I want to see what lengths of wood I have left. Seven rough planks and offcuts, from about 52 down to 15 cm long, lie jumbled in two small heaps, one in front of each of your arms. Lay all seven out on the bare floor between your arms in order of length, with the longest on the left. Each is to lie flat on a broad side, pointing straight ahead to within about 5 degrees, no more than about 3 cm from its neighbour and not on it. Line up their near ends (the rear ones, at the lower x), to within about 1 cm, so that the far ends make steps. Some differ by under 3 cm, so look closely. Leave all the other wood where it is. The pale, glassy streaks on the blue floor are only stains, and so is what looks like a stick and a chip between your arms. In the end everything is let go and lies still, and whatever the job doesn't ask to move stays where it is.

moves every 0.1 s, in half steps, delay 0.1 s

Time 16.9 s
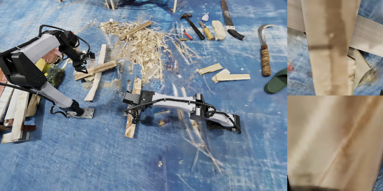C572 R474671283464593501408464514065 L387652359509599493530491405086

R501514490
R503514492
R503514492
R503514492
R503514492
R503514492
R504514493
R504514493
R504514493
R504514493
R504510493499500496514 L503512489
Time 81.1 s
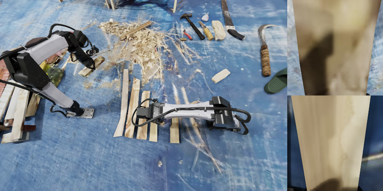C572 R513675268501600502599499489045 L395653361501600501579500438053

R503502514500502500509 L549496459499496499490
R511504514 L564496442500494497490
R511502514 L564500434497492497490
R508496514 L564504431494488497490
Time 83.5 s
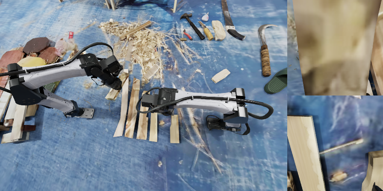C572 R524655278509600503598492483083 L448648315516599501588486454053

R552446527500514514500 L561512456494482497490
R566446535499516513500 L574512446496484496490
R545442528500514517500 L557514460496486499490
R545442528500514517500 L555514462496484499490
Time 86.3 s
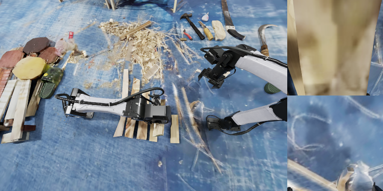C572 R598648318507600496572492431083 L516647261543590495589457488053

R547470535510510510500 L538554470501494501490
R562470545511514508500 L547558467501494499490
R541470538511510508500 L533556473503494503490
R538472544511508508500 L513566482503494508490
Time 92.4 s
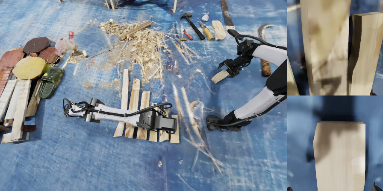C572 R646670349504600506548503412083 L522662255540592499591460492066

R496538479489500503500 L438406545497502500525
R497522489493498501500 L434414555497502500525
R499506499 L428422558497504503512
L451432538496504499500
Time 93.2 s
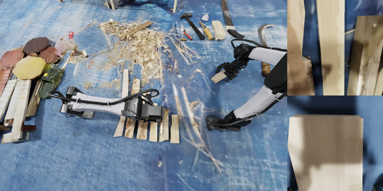C572 R646676345503600500548499412083 L503654266530595502595470492090

R500500503500500500460 L449436534494504497500
R500498503500500500460 L439444535494506500500
R500498503501500499460 L424446542494506503500
R501498501501500499460 L448444533494504497500
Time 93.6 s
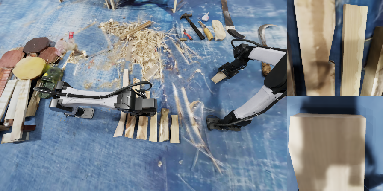C572 R645676345503600500548499412057 L492651274523597502597477493090

R501498501500500500460 L448446533494504497500
R501498501500500500460 L438452534494506500500
L425454544494504503500
L448452533493504499500
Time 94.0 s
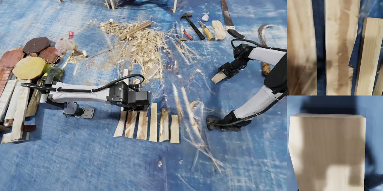C572 R645676345503600500548499412057 L482649280519598502598481493090

L448452530494506497500
L439458530494506497500
L426458540494506497500
L446456531494504494500
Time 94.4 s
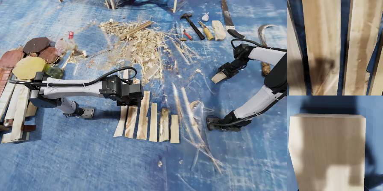C572 R645676346503600500548499412057 L473647286514599502599486493090

R500492506503500500490 L445458530496506496500
R503484508504500499490 L438464531496506499500
R503476511507500499490 L426466540494506500500
R503478511507500499490 L446464528496504496500
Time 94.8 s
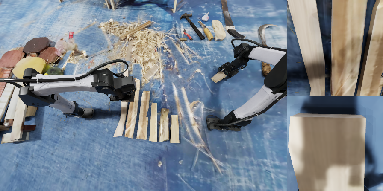C572 R646675346503600501548499412057 L463646293511599502599489493090

R501466510507500499490 L445464527496506496500
R503450511507500499490 L438468528494506497500
R504438516510500499490 L424470540496506499500
R504446516511500497490 L448470527496506496500
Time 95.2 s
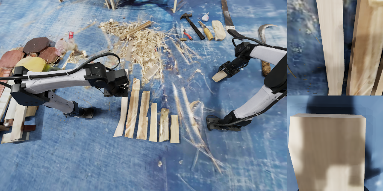C572 R646673347503600500548499412057 L453645299507600501600493494090

R501436513511500497490 L446470525496508496500
R500420506510500499490 L439474530497506497500
R503404508511502497490 L425474538497506500500
R504416513514502497490 L446474525499506496500
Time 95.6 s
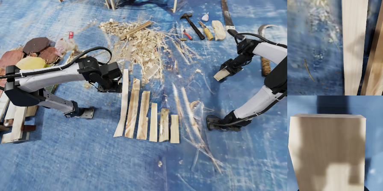C572 R646667347502600499548498412057 L443644306503600500600497494090

R501430507511502497490 L448476527499508496500
R497442492504502499490 L438478531500508497500
R497444486501502499490 L429478537500506500500
R500450494507502499490 L426478540501506499500
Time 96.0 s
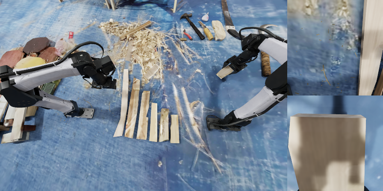C572 R646660346502600497548497413057 L434644312501600499600499494090

R503458503510502499490 L428480538501508499500
R501464504510502499490 L439482530503508497500
R500466503510502499490 L451480524503510497500
R500468503510500499490 L458480520501508496500
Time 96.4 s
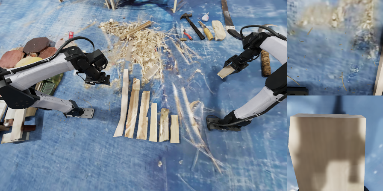C572 R646658346502600497548496413057 L423644318498600499600501495090

R499470501510500499490 L459482518501508496500
R499474501507500499490 L467482510503506494500
R500484500 L473480507503506494500
R500496500 L476480507503504494500
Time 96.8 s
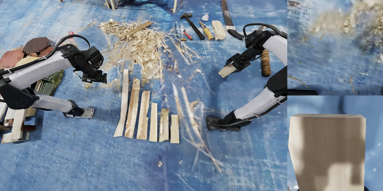C572 R646655346503600501548499412057 L418644321498600499600502493090

L477480508503504494500
L477482506503504494500
L482480504503504494500
L482480504503502494500
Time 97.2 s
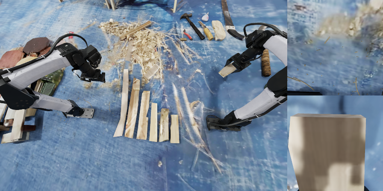C572 R646654346503600501548499412057 L415644323497600499600503492090

L482480504503502494500
L484480501503502494500
L490480499503502494500
L493480496503502494500
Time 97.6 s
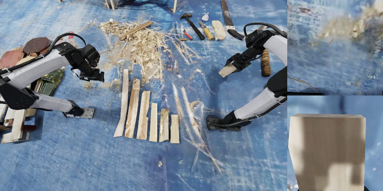C572 R646654347503600501548499412057 L414644325497600499600503492090

L493480496503502494500
L493480496503502494500
L493480496503500494500
L497484497503500494500
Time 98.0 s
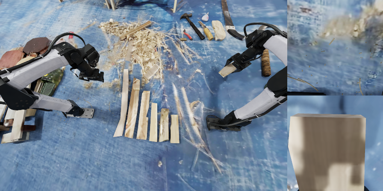C572 R646654347503600501548499412057 L413643324498600499600502491090

L499490499
L501494499
L503496500
L506498500
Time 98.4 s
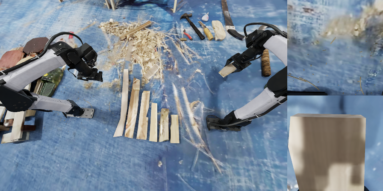C572 R646654347503600501548499412057 L412642324498600500600502491090

L504498501
L504496501
L503498500
L503498503
L501498501
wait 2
R484500487
R467498476
R446496458500496500490
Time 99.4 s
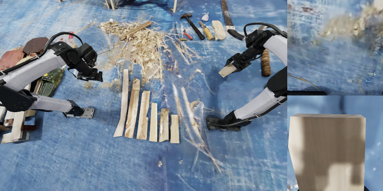C572 R645654346503600500548499412057 L412642324499600500600501491090

R428492445500492500490
R424490443503492500490
R426494443503490500490
R429498438500486500490
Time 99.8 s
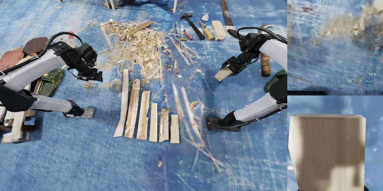C572 R636653339503600500552498415057 L412642324499600500600501491090

R431500436500484500490
R449502452500488500490
R450502451500488500490
R446506443500486500490
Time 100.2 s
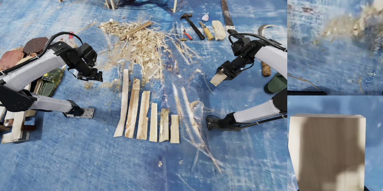C572 R624651331503600501560499420057 L412642324499600500600501491090

R436506434499482501490
R453504448500486500490
R455506446500486500490
R450508436497486500490
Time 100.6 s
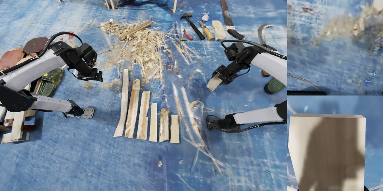C572 R616651324502600501567499426057 L412642324499600500600501491090

R443508426497482500490
R459508442497488500490
R462510439497488500490
R459512431496486499490
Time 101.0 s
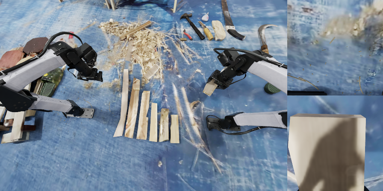C572 R606650315501600503575501434057 L412642324499600500600501491090

R450510419496484499490
R465510436496490499490
R467512436496490499490
R466514429494488497490
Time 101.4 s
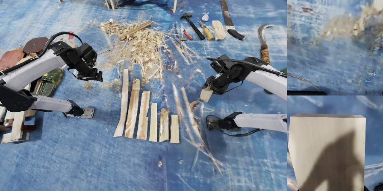C572 R598650306500600503581501442057 L412642324499600500600501491090

R458514418496484496490
R470512436497490497490
R475514435497492497490
R475516429496490496490
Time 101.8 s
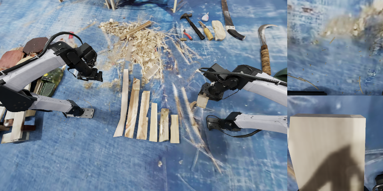C572 R590650298500600503587501450057 L412642324499600500600501491090

R467516419496486496490
R479516439497492497490
R480516438497494497490
R476516431497490497490
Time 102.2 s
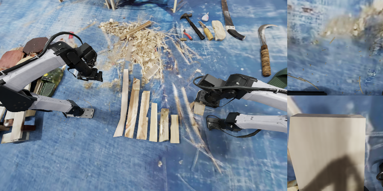C572 R583650287499600502591501459057 L412642324499600500600501491090

R470518419499486496490
R483518438497492494490
R483518441499494496490
R479520436499492496490
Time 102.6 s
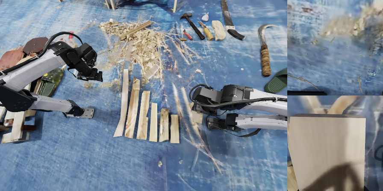C572 R577650276499600501595501469057 L412642324499600500600501491090

R470522425499486496490
R479520445500492494490
R476520445500492494490
R470518439500490497490
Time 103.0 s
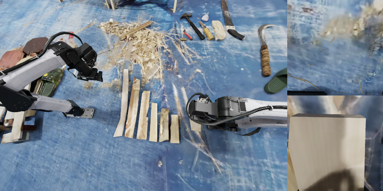C572 R573652266500600501597500477057 L412642324499600500600501491090

R463516429501486499490
R469528429501486499490
R473540431501488496490
R486538452503494494490
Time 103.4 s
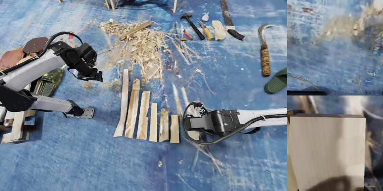C572 R567655253501600501599499488057 L412642324499600500600501491090

R500552472503502492490
R506562486504506493490
R517562494504506490490
R524564499504504487490
